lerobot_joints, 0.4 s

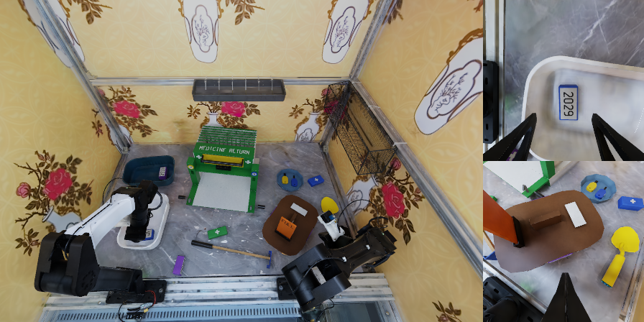R joints -67 62 41 -76 -41 -101, 149 -375 121, 57 34 -75, 52 -86 1, 0. L joints -8 81 51 -67 -19 -104, 198 331 81, -7 33 -94, 100 9 -4, 78. Camera -130 -64 895, 64 -2 -77, -2 -100 1
{"right_j1.pos": -67.4, "right_j2.pos": 62.3, "right_j3.pos": 41.0, "right_j4.pos": -75.9, "right_j5.pos": -41.0, "right_j6.pos": -101.4, "right_grip.pos": 0, "left_j1.pos": -7.8, "left_j2.pos": 80.5, "left_j3.pos": 50.7, "left_j4.pos": -66.7, "left_j5.pos": -18.8, "left_j6.pos": -103.7, "left_grip.pos": 84}

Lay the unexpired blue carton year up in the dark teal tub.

{"right_j1.pos": -67.4, "right_j2.pos": 62.3, "right_j3.pos": 41.0, "right_j4.pos": -75.9, "right_j5.pos": -41.0, "right_j6.pos": -101.4, "right_grip.pos": 0, "left_j1.pos": -7.6, "left_j2.pos": 80.1, "left_j3.pos": 50.7, "left_j4.pos": -64.8, "left_j5.pos": -19.3, "left_j6.pos": -104.6, "left_grip.pos": 73}
